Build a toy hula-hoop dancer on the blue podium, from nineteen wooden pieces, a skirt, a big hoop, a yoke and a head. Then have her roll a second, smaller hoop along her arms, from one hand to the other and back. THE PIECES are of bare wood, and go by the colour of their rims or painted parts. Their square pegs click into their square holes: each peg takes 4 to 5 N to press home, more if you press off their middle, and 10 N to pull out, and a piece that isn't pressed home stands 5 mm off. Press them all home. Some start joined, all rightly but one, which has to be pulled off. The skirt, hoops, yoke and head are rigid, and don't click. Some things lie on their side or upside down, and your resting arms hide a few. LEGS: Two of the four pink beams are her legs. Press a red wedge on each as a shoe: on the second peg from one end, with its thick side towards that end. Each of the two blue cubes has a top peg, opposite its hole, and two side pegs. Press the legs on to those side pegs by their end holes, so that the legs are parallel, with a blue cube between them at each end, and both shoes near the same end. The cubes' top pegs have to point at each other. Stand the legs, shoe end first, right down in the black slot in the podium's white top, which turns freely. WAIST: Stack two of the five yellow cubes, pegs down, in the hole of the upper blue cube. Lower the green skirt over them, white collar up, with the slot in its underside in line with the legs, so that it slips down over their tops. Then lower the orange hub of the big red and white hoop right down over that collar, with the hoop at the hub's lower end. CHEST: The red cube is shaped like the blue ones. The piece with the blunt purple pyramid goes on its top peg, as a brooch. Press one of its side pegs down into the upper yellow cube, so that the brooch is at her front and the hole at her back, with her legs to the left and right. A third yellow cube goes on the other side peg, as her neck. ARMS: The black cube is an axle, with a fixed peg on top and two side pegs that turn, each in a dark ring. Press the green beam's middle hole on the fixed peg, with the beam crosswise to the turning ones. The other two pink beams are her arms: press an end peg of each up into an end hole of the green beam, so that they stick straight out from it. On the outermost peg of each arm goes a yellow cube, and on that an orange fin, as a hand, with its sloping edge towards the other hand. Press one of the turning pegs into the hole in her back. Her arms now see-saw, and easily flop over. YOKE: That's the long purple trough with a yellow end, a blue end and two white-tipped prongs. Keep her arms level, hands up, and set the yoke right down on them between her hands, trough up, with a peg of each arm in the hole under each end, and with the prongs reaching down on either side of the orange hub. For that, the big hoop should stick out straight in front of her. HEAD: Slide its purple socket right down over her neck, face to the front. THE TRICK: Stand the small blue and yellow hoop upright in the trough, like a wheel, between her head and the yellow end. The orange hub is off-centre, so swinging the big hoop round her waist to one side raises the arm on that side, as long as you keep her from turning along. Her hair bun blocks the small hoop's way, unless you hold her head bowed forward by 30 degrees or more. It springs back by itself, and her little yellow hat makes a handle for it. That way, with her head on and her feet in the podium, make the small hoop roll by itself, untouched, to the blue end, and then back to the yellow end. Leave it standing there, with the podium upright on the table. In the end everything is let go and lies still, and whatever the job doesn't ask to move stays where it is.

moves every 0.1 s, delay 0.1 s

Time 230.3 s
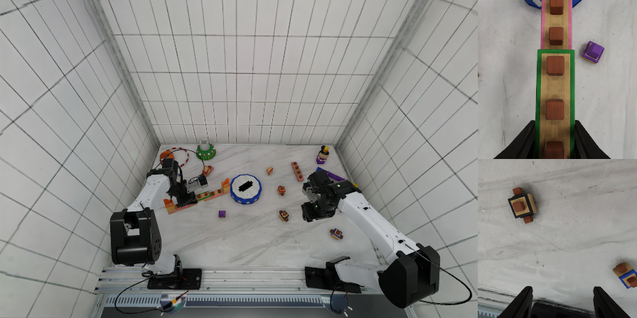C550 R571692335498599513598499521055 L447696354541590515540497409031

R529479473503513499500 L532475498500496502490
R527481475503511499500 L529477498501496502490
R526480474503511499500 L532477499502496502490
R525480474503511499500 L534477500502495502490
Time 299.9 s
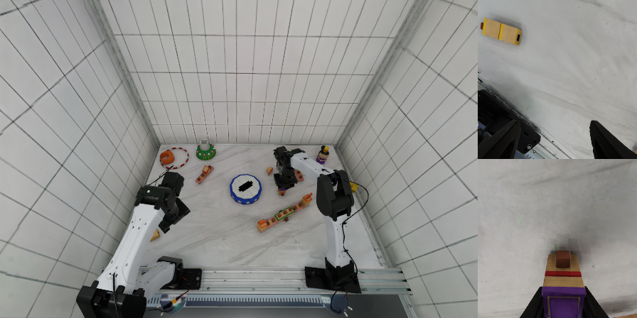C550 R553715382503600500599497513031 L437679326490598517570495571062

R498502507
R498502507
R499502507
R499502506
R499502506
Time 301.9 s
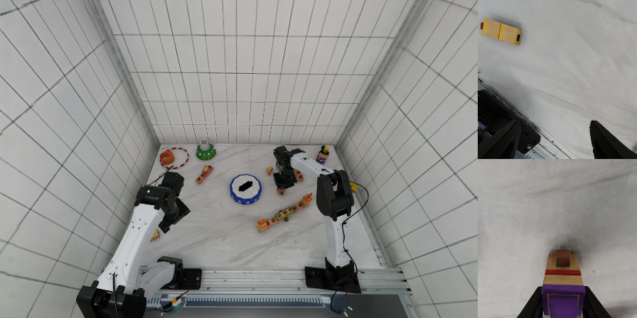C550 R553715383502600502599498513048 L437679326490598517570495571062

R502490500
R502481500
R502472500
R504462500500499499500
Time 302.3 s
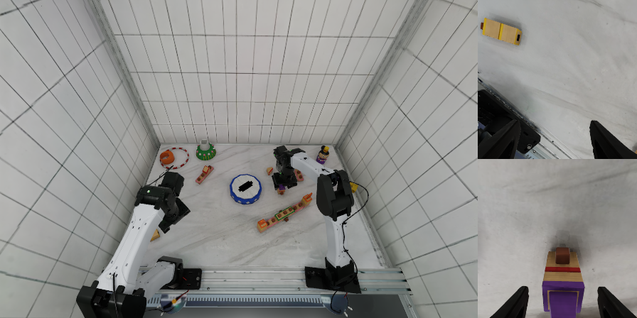C550 R553713383502600502599498513063 L437679326490598517570495571062

R507457498
R516452493499495497493
R524449489498492495493
R537447485498488492495
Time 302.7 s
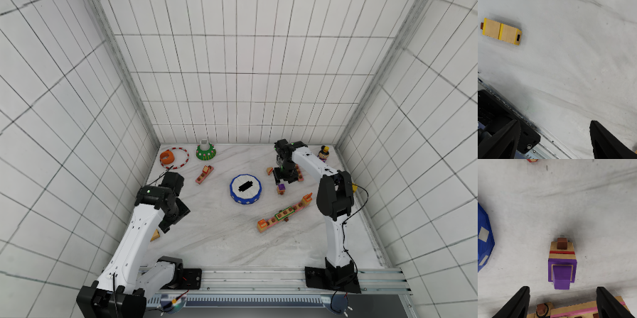C550 R553704384503600502599497516058 L437679326490598517570495571062

R547444484499485490500
R551447482499482489500
R551452483499481489500
R541462486499483491500
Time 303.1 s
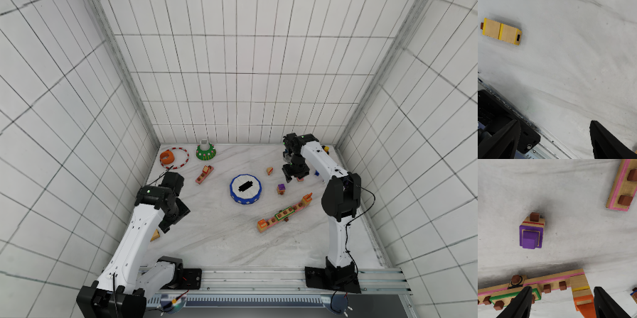C550 R564693382511599501595489529056 L437679326490598517570495571062

R542469486498482491500
R544473487498481491500
R538475488499484492500
R541479483496484492500
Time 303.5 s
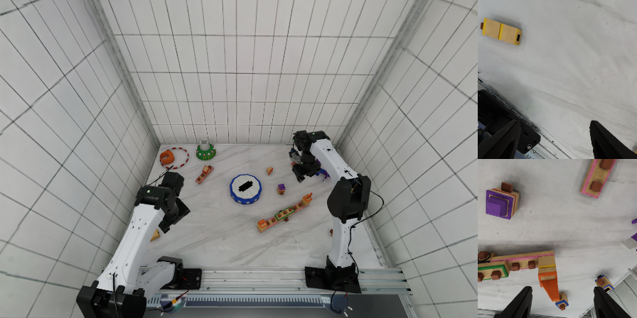C550 R576687380519598500588483545056 L437679326490598517570495571062

R542484480494482491500
R535487481494485492500
R537490479492485492500
R538491478491484492500
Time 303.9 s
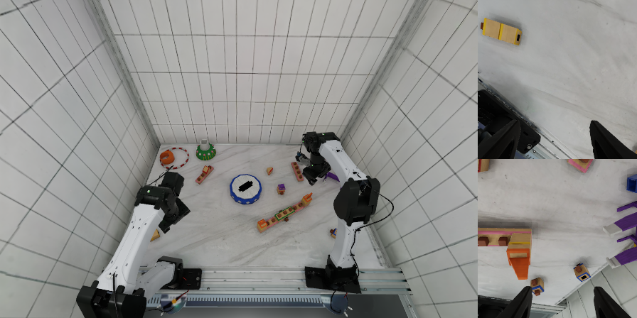C550 R586686376527596498579480558056 L437679326490598517570495571062

R532491480492486494500
R535494480492486494500
R536497480491484494500
R531497482493487495500
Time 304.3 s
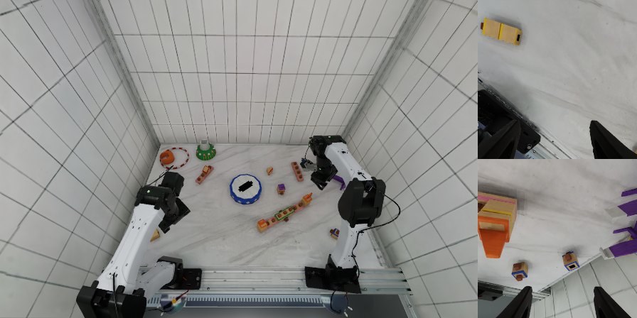C550 R596688371533594491569483570056 L437679326490598517570495571062

R533502485493486495500
R534506487493485495500
R531506488493486496500
R531510489493487496500
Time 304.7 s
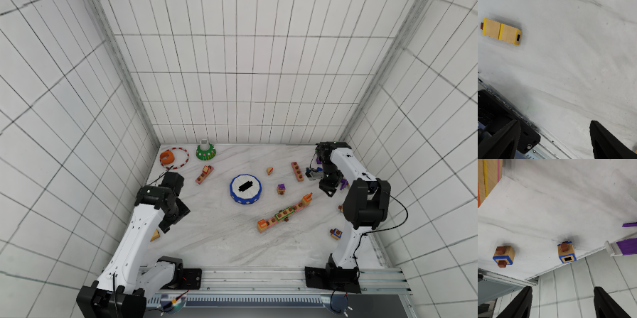C550 R605693366538591485559489580056 L437679326490598517570495571062

R531513491494487496500
R528514490494488497500
R525514492496490497500
R521512496498491497500
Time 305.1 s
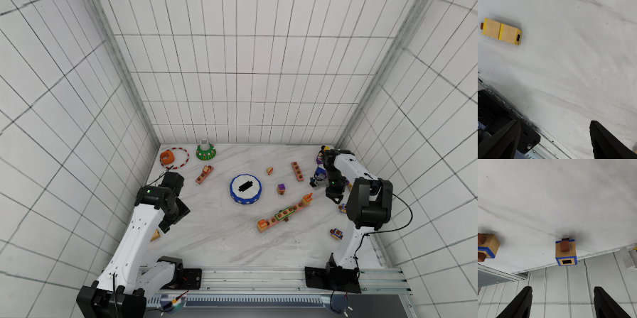C550 R612701362542589480550496587056 L437679326490598517570495571062

R518511496499493498500
R515508497499494498500
R514505498500496498500
R511504498500497498500
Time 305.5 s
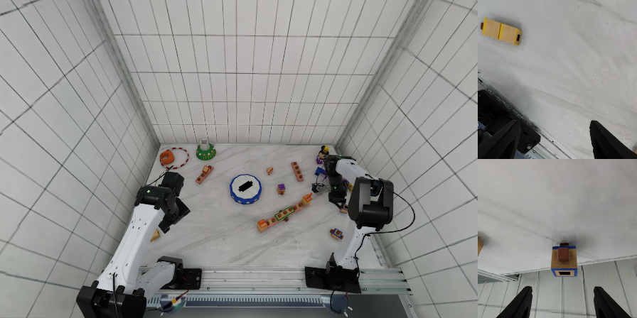C550 R617707360544588480544499590056 L437679326490598517570495571062

R510503497
R509503496
R509502495
R508500496
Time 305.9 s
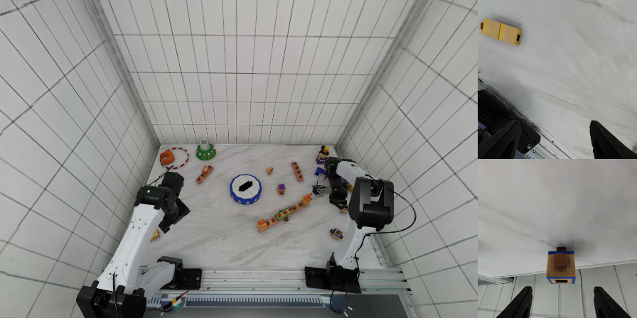C550 R618710360545587481542498591056 L437679326490598517570495571062

R507500496
R507501496
R506500494
R506498495
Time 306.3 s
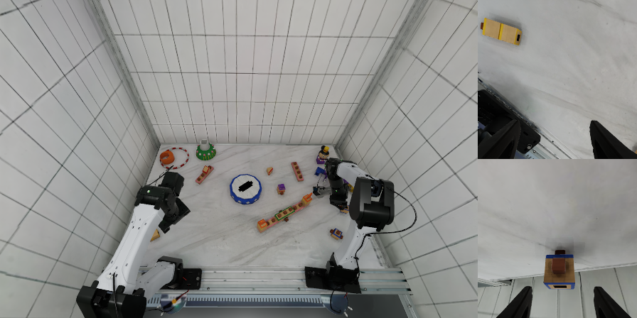C550 R619711360545587482541497591056 L437679326490598517570495571062

R505497496
R505496496
R504496495
R504496495
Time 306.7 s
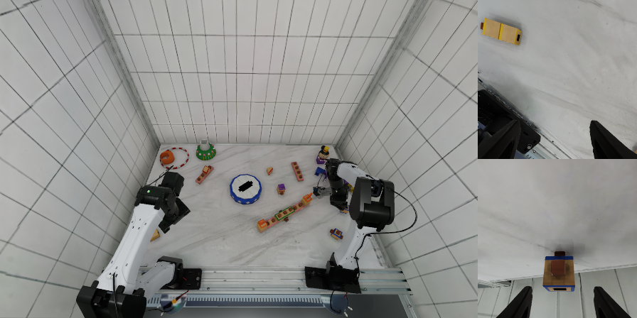C550 R619712360545587482541497591056 L437679326490598517570495571062

R504496495
R504496495
R504496495
R504496495
R504496495
R504496495
R502496495
R501496496
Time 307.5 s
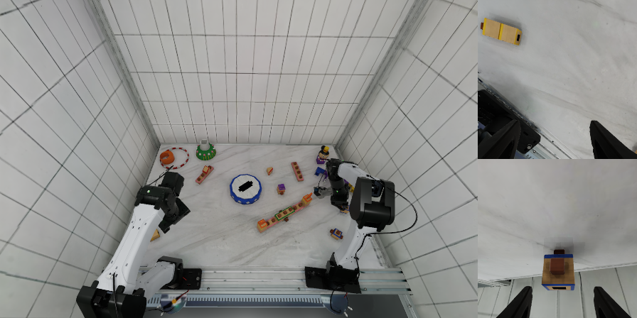C550 R620712360546587482542497591056 L437679326490598517570495571062

R500497496
R500496496
R500496497
R500496497
R500496497
R500496497
R500496497
R500496497
R500497498
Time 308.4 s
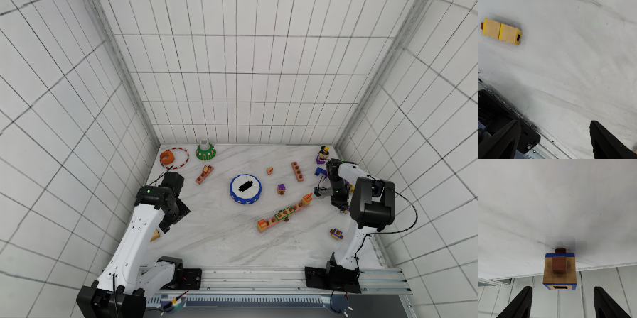C550 R621712359546587481542498591056 L437679326490598517570495571062

R500497499
R500497500
R500497500
R500497500
R500497500
R500497500
R500497500
R500498500
hold
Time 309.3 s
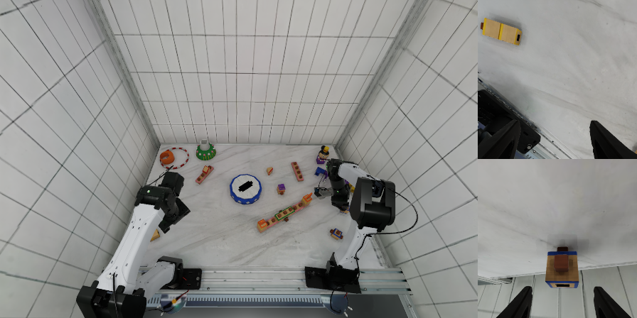C550 R621711359546587481542498591056 L437679326490598517570495571062

hold
hold
R501504499500495500500
R503508497501490500500
R506512498501490500500
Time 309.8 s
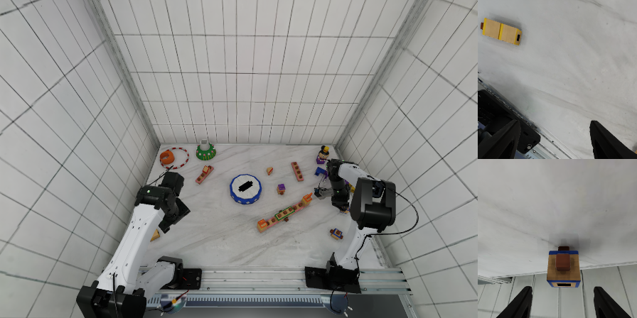C550 R620712358546587481540499592056 L437679326490598517570495571062

R508513504503493499500
R509513509504496499500
R508513509504498499500
R505510508503499499500
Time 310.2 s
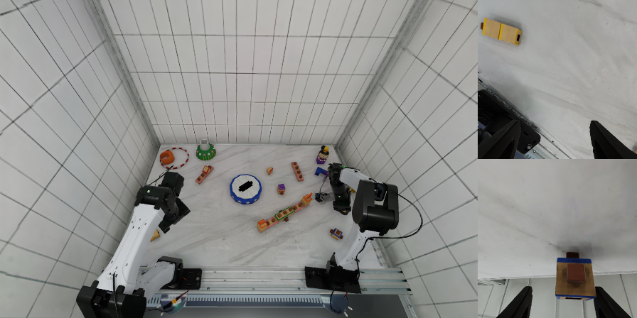C550 R622715355547587483534500594056 L437679326490598517570495571062

R505510507
R504511505
R503511504
R504512503
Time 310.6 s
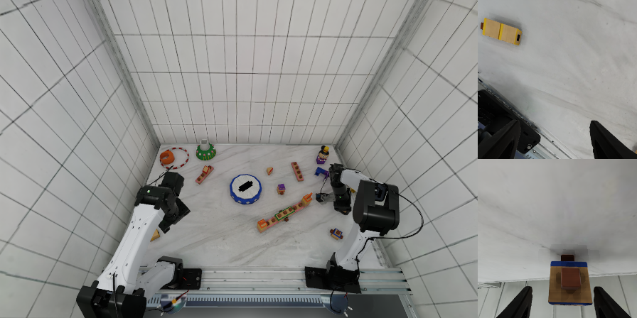C550 R623716356547587485534498594056 L437679326490598517570495571062

R504514503
R503513503
R502511503
R501510504
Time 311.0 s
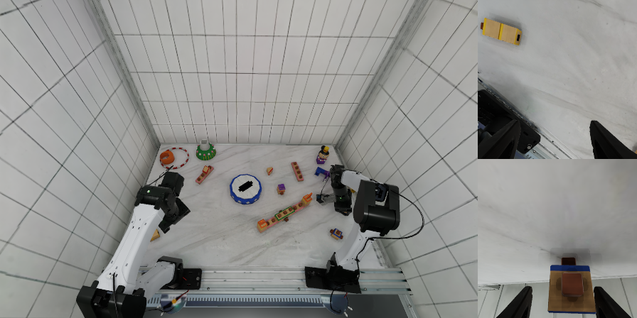C550 R624717356547587486534497594056 L437679326490598517570495571062

R501510504
R501510503
R501510503
R501510502
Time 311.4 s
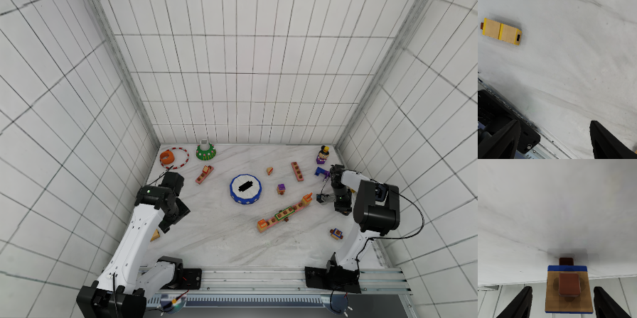C550 R625717356548587486533497594056 L437679326490598517570495571062

R501510502
R500510502
R500509502
R500509502
R500509502
R500509502
R500509502
R500509502
R500507501
R500504501
R500501501
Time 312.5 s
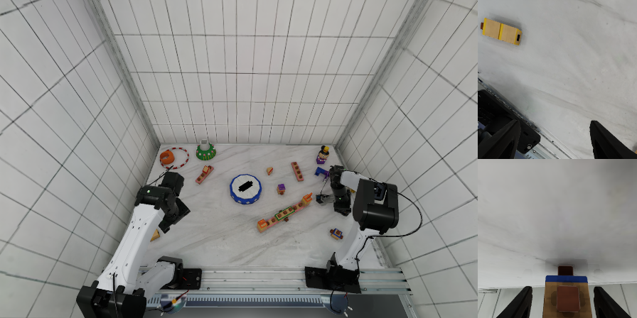C550 R625719357548587486533497594056 L437679326490598517570495571062

hold
hold
hold
R500501501500500501460
R499501501500500501460
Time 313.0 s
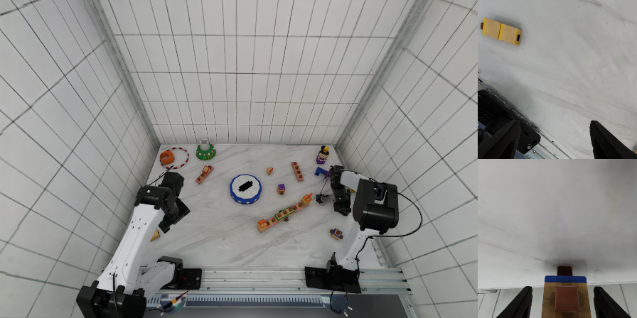C550 R625719357548587486533497594047 L437679326490598517570495571062

R500501501500500501463
R499501501500500501470
R499501501500500501470
R499501501500500501470
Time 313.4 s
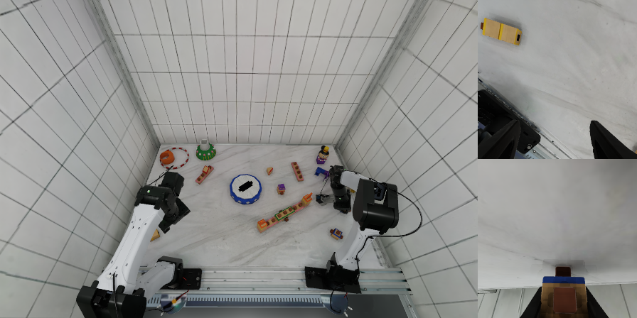C550 R625719357548587486533497594031 L437679326490598517570495571062

R499494501
R499487502
R499476502
R499467502502501501490
R496466501506503504490
R493467500509506506490
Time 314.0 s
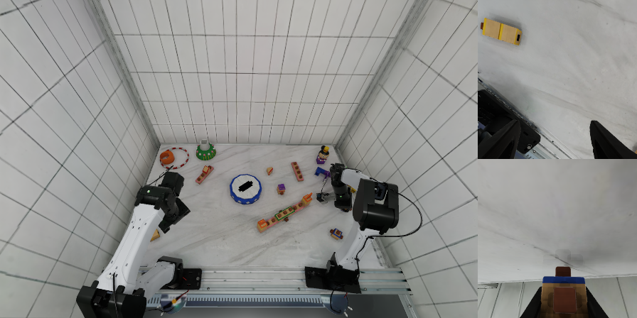C550 R625716357547587485533498594031 L437679326490598517570495571062

R489476501513509510490
R486484503516511512490
R483492505519513515490
R481496505520514516490
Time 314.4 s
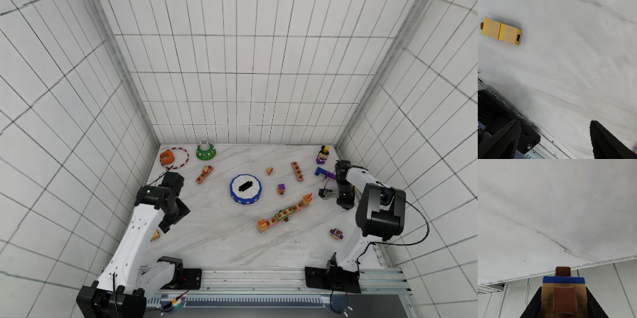C550 R623710357540591491540492591031 L437679326490598517570495571062

R480498508522515517490
R480498512523515518490
R480497514525515518490
R480495516525514519490
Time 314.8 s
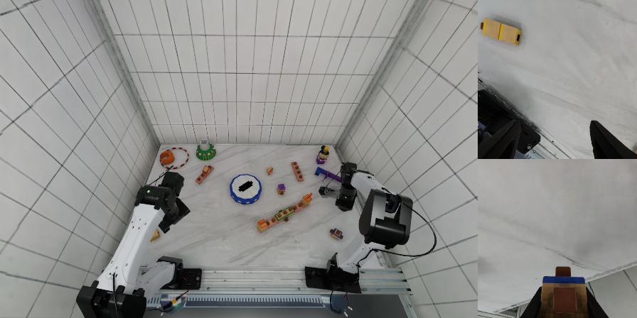C550 R620711356526596500553485584031 L437679326490598517570495571062

R479494518526514519490
R479493520526513519490
R479492520526512520490
R479490521526512521490
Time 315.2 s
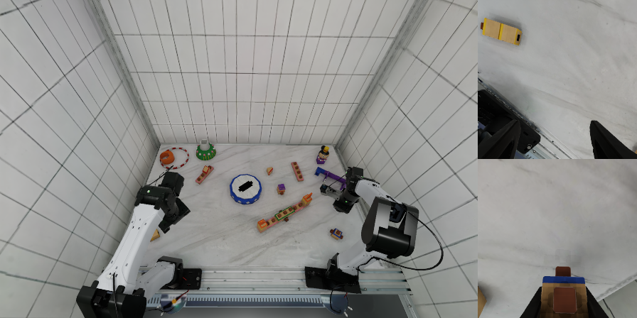C550 R615713356512598515566481573031 L437679326490598517570495571062

R479489522527511521490
R478487523527510521490
R478486523527509522490
R479483524528508522490
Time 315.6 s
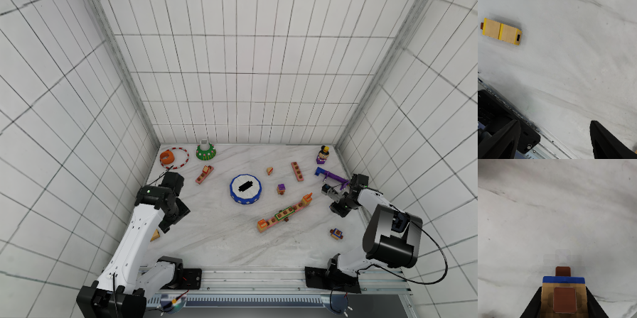C550 R611715356497595532577482561031 L437679326490598517570495571062

R479482524528507522490
R478480524528506522490
R478478524528505523490
R479476524528504523490
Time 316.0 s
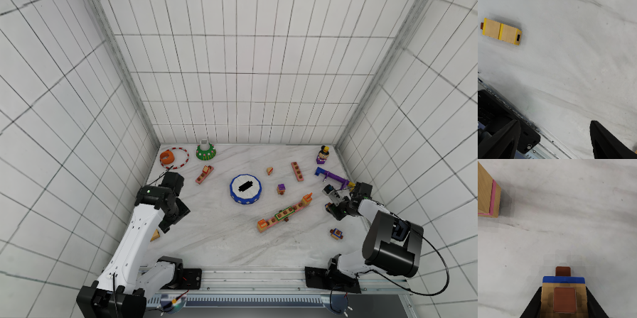C550 R606716357483586549585488551031 L437679326490598517570495571062

R479474523528502522490
R480473522528500521490
R481472520526499519490
R484473519525498517490
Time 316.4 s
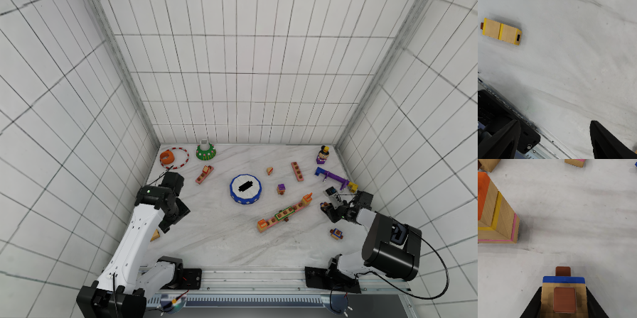C550 R601716358472574561589496546031 L437679326490598517570495571062

R486478517522497514490
R489484515519497512490
R492491513514497508490
R495493512512498506490
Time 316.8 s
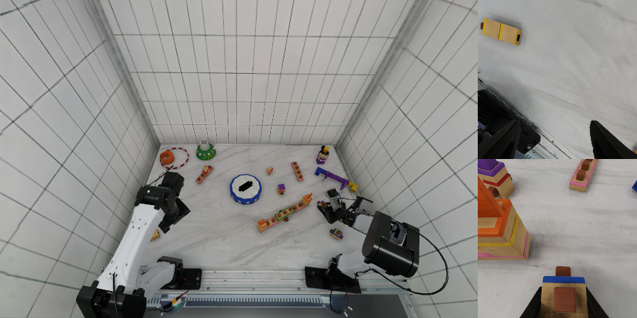C550 R597716359463559571589502545031 L437679326490598517570495571062

R497492512511498503490
R498492510510498503490
R498493509509498502490
R497494508508498502490
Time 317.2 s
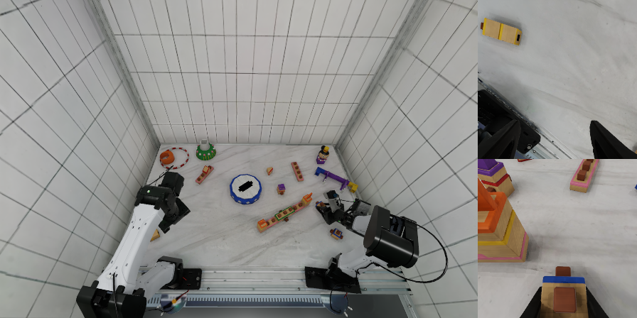C550 R597719360462556573589502545031 L437679326490598517570495571062

R497495506506498502490
R497497504505498503490
R497499503503499503490
R497499502503499503490
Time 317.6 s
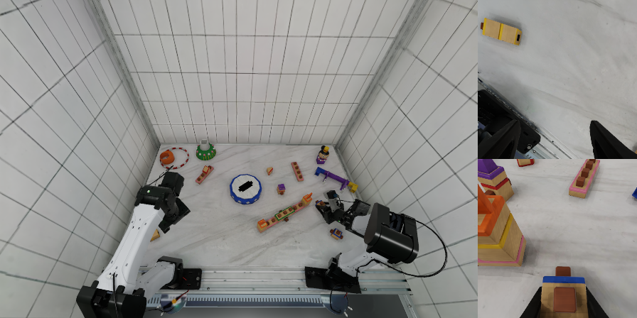C550 R597718362461553575589500546031 L437679326490598517570495571062

R497499501
R497499500
R497499500
R497499499
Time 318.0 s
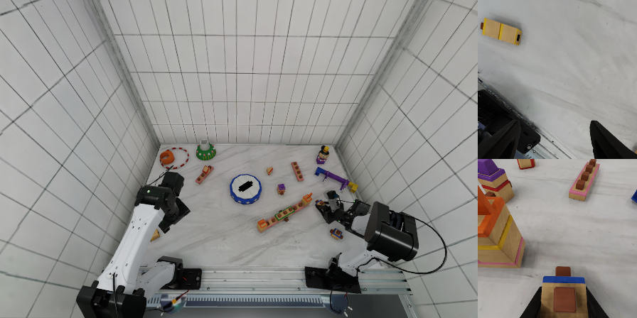C550 R597718362460551576588499547031 L437679326490598517570495571062

R497499499
R497499499
R497499499
R497499499
R497499499
R497499499
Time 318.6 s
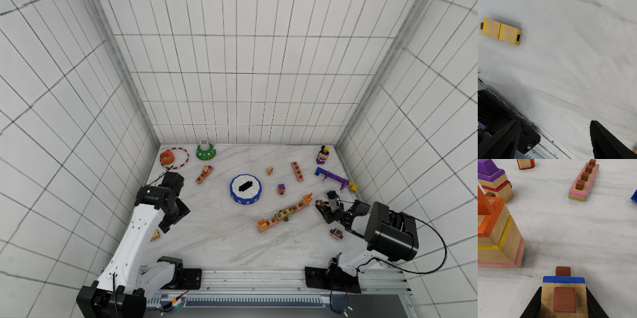C550 R597718362460551577589499547031 L437679326490598517570495571062

R497499500
R497499499
R496499500500499501533
R496499500500498501533
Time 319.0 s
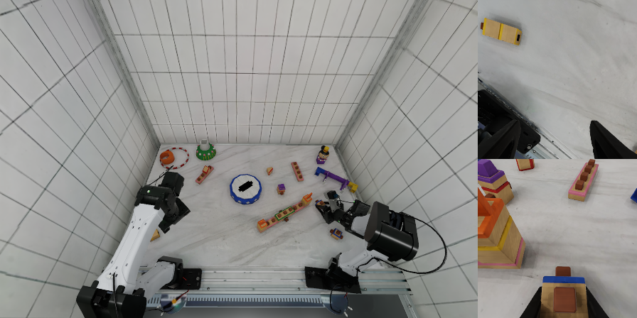C550 R597719362460550577589500546033 L437679326490598517570495571062

R499497496500498500528
R505492495
R508486491503499499500
R511480489504498498500
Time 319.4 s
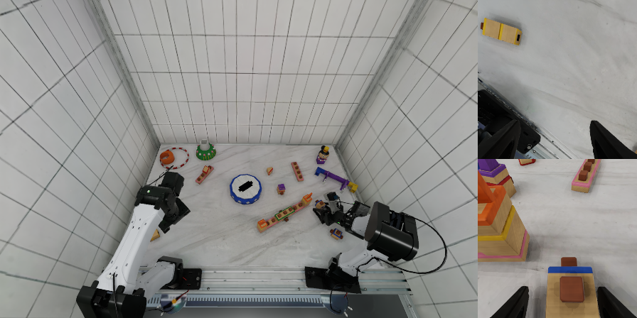C550 R596720360459553575589504545062 L437679326490598517570495571062

R510476488505497497500
R507476487504496497500
R504474493502496498493
R502471500500496498493
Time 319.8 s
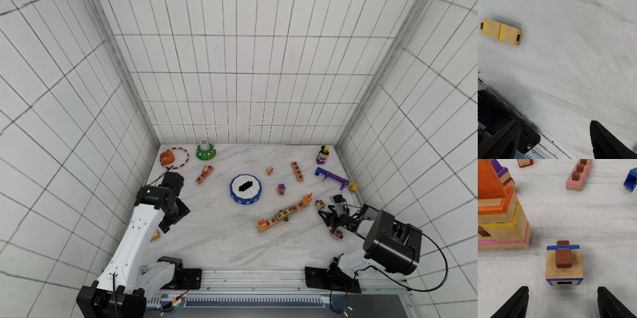C550 R600717355461553576590505543062 L437679326490598517570495571062

R499467511496496499500
R497466519492498500500
R494468525487500499500
R492472527482503499500
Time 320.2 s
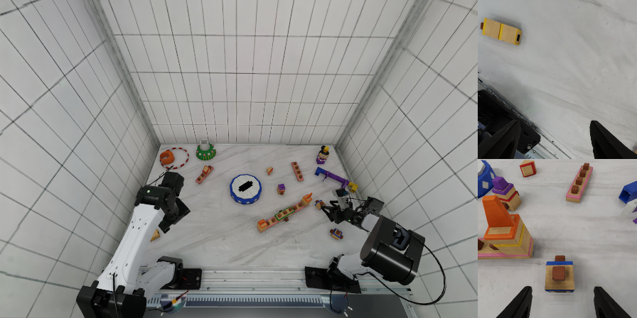C550 R600708358459556572589507545056 L437679326490598517570495571062

R492477528480505498500
R493481528479507498500
R493489527478509497500
R493491526478510496500
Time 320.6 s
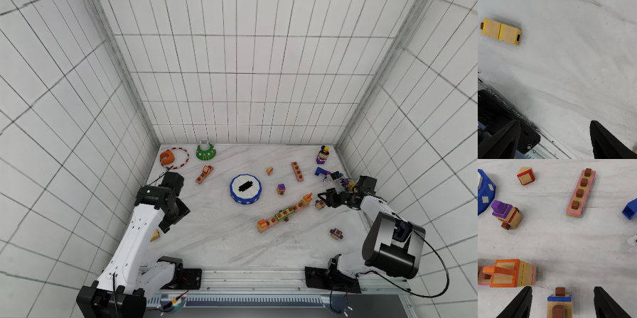C550 R596700369460568561589515543056 L437679326490598517570495571062

R494491527480510494500
R494491528481510492500
R494494528483510490500
R493495528484510489500
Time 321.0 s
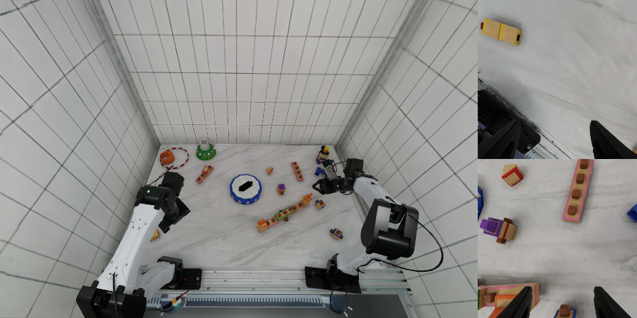C550 R593699377465579550592519535056 L437679326490598517570495571062

R492499528485510488500
R493500529486510487500
R492504529488510486500
R492506529489510485500
